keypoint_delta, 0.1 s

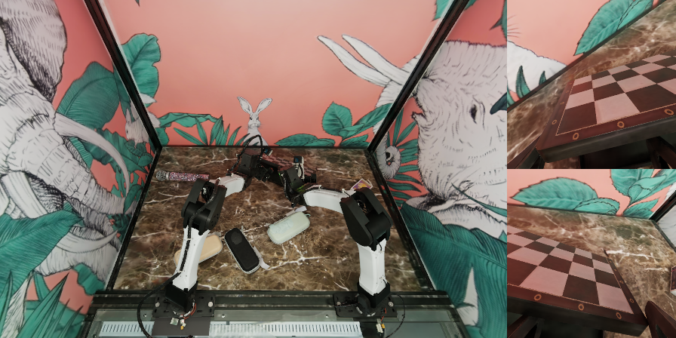R 234 800 614, 43 45 78, 90 -33 -30, 93. L 56 816 695, 42 50 76, 78 23 -58, 92. Camera 894, 1 78 63, 100 -2 0

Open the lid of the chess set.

R485483500484483508483501517 L514483493514488492513487505
